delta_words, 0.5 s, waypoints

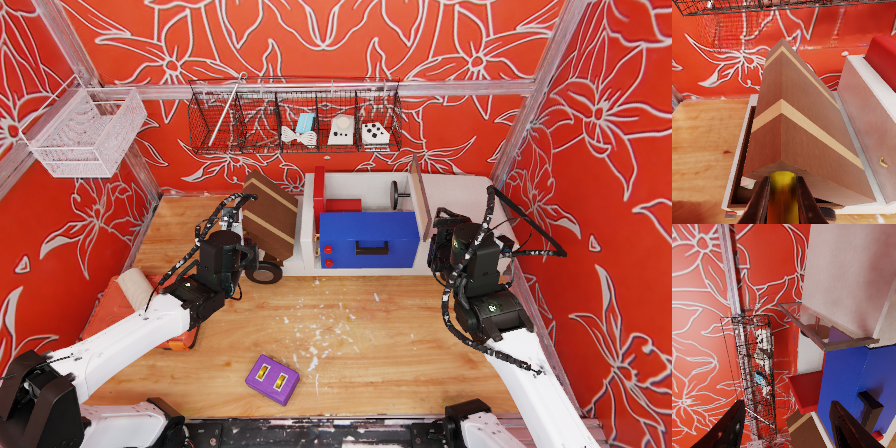R 207 548 461, -1 28 96, 1 96 -28, 62. L -230 649 512, -2 37 93, 100 6 -1, 18. Camera 874, -1 76 65, 100 1 0

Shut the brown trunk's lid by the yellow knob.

R right 0 open 1 L left 33 down 29 tipaway 2 cw 3 tipright 26 close 6
